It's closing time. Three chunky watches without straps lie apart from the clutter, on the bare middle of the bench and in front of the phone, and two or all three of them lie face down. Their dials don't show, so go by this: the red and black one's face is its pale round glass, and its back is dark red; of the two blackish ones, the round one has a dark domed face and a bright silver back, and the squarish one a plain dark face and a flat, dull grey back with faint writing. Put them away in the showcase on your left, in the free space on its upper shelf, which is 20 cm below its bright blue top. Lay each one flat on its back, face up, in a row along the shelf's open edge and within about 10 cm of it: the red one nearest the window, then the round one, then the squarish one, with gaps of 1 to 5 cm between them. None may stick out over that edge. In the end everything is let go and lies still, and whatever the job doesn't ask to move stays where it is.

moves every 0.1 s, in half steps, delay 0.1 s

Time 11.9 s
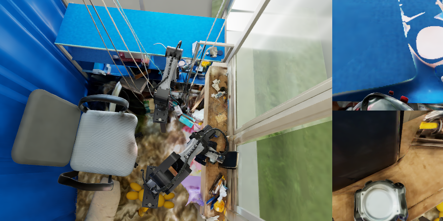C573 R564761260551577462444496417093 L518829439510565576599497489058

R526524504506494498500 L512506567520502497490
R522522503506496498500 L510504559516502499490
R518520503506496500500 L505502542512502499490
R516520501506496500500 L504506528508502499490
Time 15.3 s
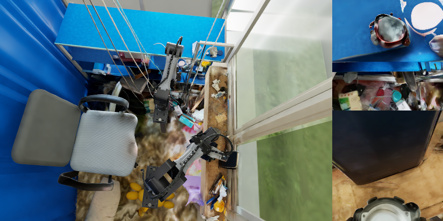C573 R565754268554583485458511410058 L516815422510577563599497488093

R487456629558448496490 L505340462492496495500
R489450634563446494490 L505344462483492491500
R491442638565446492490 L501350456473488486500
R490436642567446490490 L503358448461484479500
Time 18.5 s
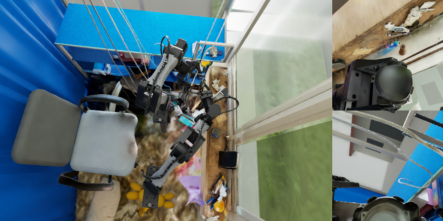C573 R552731358478495598531594512058 L543725363570568479553469579093

hold
hold
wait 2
L512510499
L524520498
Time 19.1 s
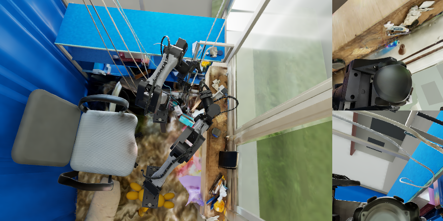C573 R552731358478495597531594512058 L543725363570568479554469578093

L538532497
L542544497
L540546501502494502500
L536544508504492502500
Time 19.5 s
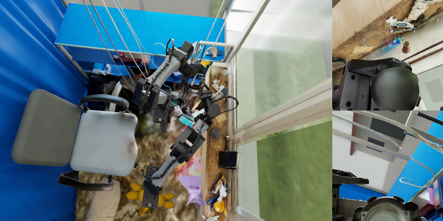C573 R552731358478495597531594512058 L550729359569567475557470577093

L527536514504490502500
L521532513504490502500
L511526513504492502472
L505522510504494502472
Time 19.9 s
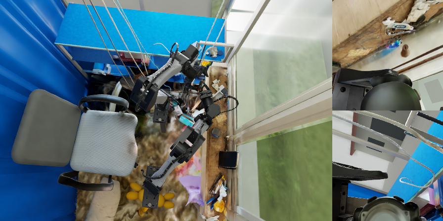C573 R552731358478495597531594512058 L554732359570567477555469577080

L499520510504494504485
L497520508502496504500
L496520506502496504500
L496520506
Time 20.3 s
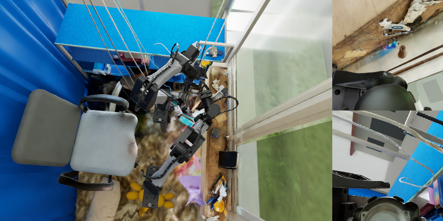C573 R552731359478495597531594512058 L554732360571567478554468578065

L496516504502498504460
L498508504502498502460
L500504502500500502460
L498504502500500502460
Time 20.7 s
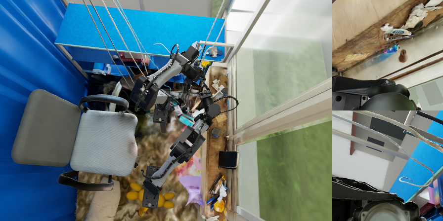C573 R551731358478495597531594512058 L554734360570568479554469578048

L500504502500500502460
L500504502
hold
R502496500
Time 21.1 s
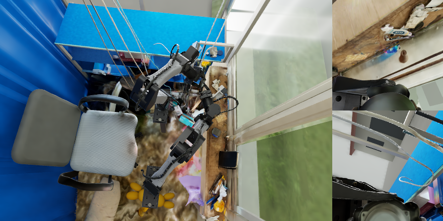C573 R551731358478496597530595511058 L554734360570568478554470579048

R502496500
R502496500
R502496500
R502496500
R502494500
R502494500
R502496500
R502496500
R502496500
R502496500
R500496500502500498532
R500496500502500498532
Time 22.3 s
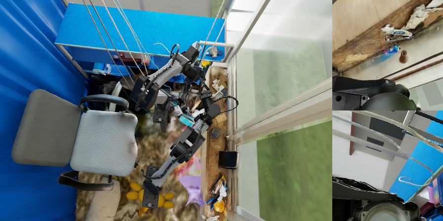C573 R551731358478496597530595511061 L554734361570568478554470579048

R500496500502500498527
R502504500 L500494496
R502508500 L500492494
R502510500494500504500 L500492494
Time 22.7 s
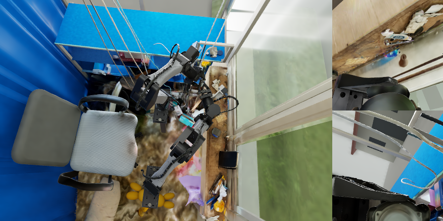C573 R551730358478493597533593514088 L554735361569570480554470579048

R500510500494500504500 L500494494
R500510500496500504500 L500494494
R505508478 L485504513508506503490
R509506455 L468516530517510509490
R511510425496502500500 L442532556531516520490
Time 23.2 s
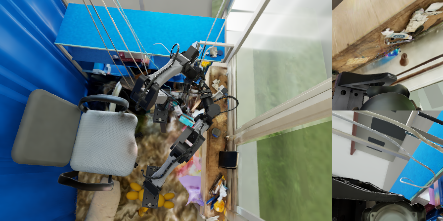C573 R552732357478495598531594511088 L552736362568570480556468577048

R519504403496502500500 L427542577542522529490
R518494405492508495500 L416546591552528536490
R514490415486514493500 L411548594558534538490
R502498434472522492500 L407552596559536540490
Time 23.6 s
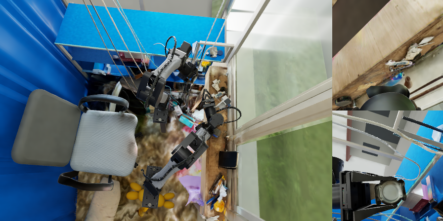C573 R557733344484500599529596505088 L543742373559580488564462567048

R504510446462530493500 L405552598559536542490
R505526454452536497500 L405552604559536544490
R511542453446542498500 L403554606559536544490
R511558451442544502500 L401558606559534546490
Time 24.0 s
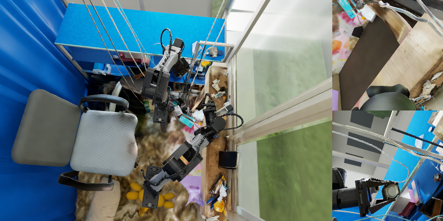C573 R558728335499514599532594487088 L530748386544590503579460546048

R509566449440546504500 L401560606559534546490
R508570444437546506500 L405560608559534546490
R508568440437546506500 L406562612561532544490
R508564436437548506500 L417578607561530544490
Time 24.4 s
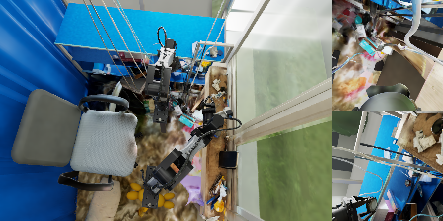C573 R560731329523541588525585454088 L515760400528593522592467522048

R510558437437548506500 L427590601561530542490
R512548437440548504500 L439608596563530540490
R516536437442548502500 L445614599566528538490
R515532433442550502500 L453610605570522535490
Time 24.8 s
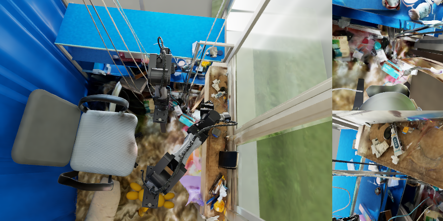C573 R561736323540563567511569429088 L506782404518592534598480502048

R513532429442552502500 L456596619574520531490
R511532427442552502500 L461584630574514525490
R511540425440552504500 L463582628571508521490
R511550423437552506500 L468576622563504514490
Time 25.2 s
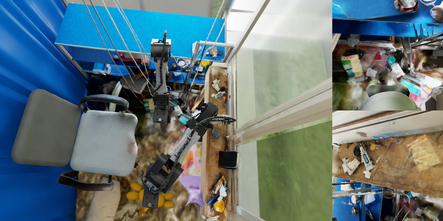C573 R563734317552573544496554416088 L503802408514589544599488491048

R507562418435554508500 L472560622559500510490
R502568414433552508500 L475538611554498508490
R500564414433552508500 L480534585542498505490
R501570420435550506500 L485516549528498504490
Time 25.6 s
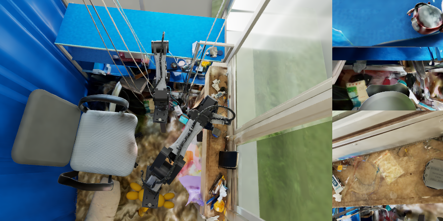C573 R567737311558580512475532409088 L500818422512579560599494488048

R501578426438548504500 L488502527518498503490
R498588436444540504500 L491490515514498503490
R496590444450534505500 L491492513512498503490
R491566453462524503500 L491496507508498503490
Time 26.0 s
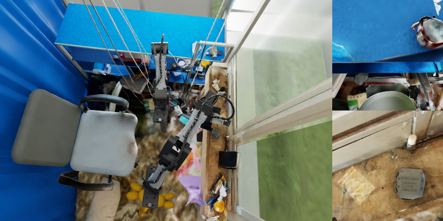C573 R570746306556581482455511411088 L500819426512575565599495487048

R488540463472514502500 L490498505508496503490
R488520469480508501500 L492500501
R490514477482504501500 L492500501
R489516479484504501500 L494498504
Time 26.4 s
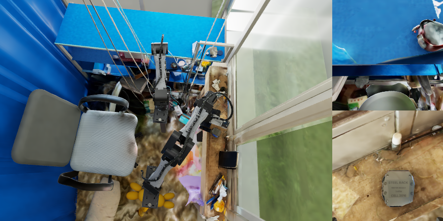C573 R570750304554579472449505414088 L499819426512573568599496487048

R489518481484502501500 L494498504
R491520483486502503500 L496500502
R493520487490500503500
R497514492494500502500
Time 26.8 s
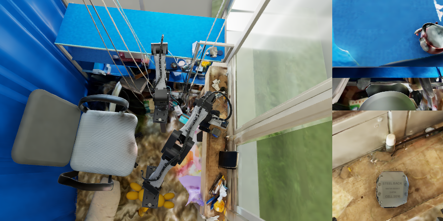C573 R569751302554578468448501414088 L499819426510572569599497488048

R500504496
hold
hold
hold
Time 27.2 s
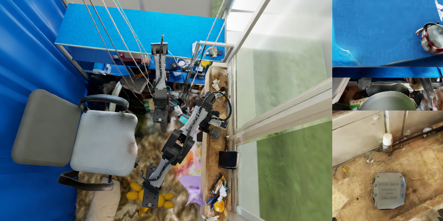C573 R569752302554577467448499414088 L498819426510572569599497488048

hold
hold
hold
hold
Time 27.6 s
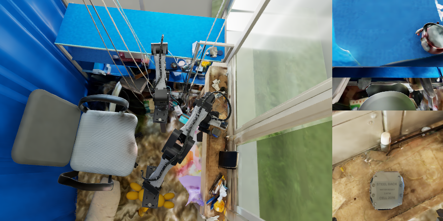C573 R568753301554577466448498414088 L498819426510572569599497488048

hold
hold
hold
R504508498 L503514516500500498490
R510518495 L506526532504500498490
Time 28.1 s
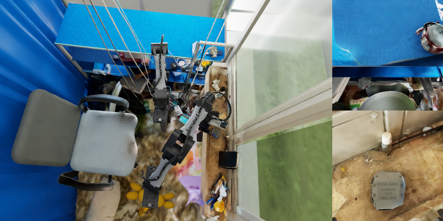C573 R569753302554577467448499414088 L498819426510572568599497488048

R517534489 L510538557510500497490
R525544488500498500500 L514542567514500497490
R529546486 L513538573518500497490
R533546488 L517530575520500497490
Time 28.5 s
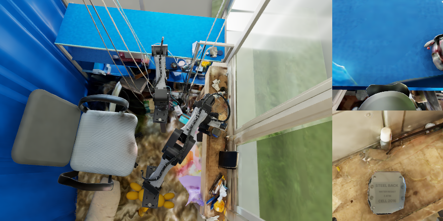C573 R570758300554577467449499414088 L499827437510567574599497489048

R529544492 L517520573520500497490
R524540494 L515512571520500497490
R520534493 L514508563516500497490
R520530493 L512508555512500497490
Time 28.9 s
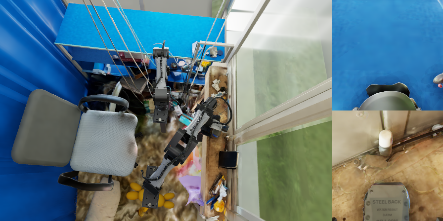C573 R573762299554577467449499414088 L500830447511560579599497488048

R518526493 L510508537506500498490
R515526493 L510510523
R511522493 L509508509
R506518494 L508508503
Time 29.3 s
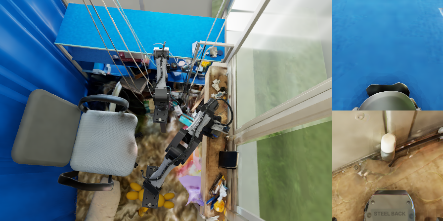C573 R575764298555577467449500414088 L501831454511556582599497488048

R504516494 L508508497
R504516494 L508508497
R502516494 L508508497
R504514494 L508508497
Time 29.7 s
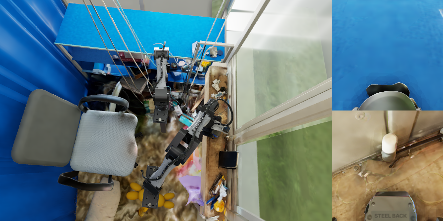C573 R575765298555577468449500414088 L501831454511556582599497489048

R502514494 L506508496
R502508496 L504506494
R500504502 L504506494
L504506494
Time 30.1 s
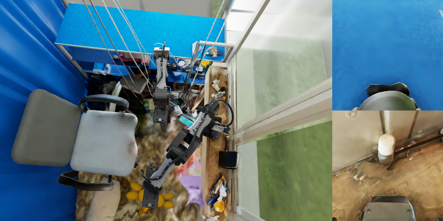C573 R576766297554577467449498414088 L501831454510555583599498489048

R498500504 L504506494
L504506494
L504506494
L504506494
L502506494
L504506494
L502506494
R500498500500498500460 L502506496498502500516
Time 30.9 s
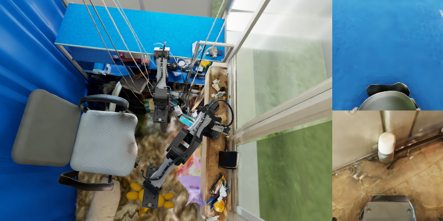C573 R576767297554577467449498414088 L501831454510555583599498489048

R500498500500498500460 L502506494498502500516
R500498500500498500460 L502506496498502500515
R500498500500500500460 L492506495
R500498500500500500460 L492506495
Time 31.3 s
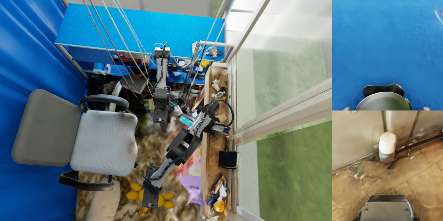C573 R576767297554577467450498414047 L502831454512555583599497488063

R500498500502500500460 L492506495
R500498500500500500460 L494506496
L493502483496500500500
L494498472494500502500
R498480500 L491490451490500501500
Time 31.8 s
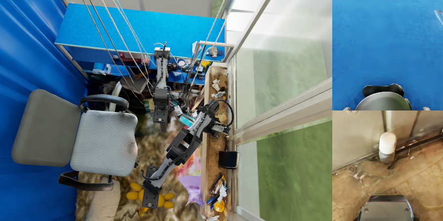C573 R576767297554577467450498414047 L502831454512555583599497487063

R496460500 L488482441488500501500
R492436505506496500490 L484468433482498503500
R489412511510492499490 L482456433478498503500
R488404527524482498490 L482430433476496502530
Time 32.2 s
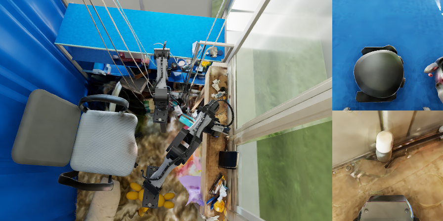C573 R575764297552579468451497413047 L502832438512567573599496487063

R485406541534474496490 L485396449484498503530
R480428555542464497490 L493346483500498504515
R483446571550458495490 L498320504510500505500
R484454583556454496490 L502312502512498505500
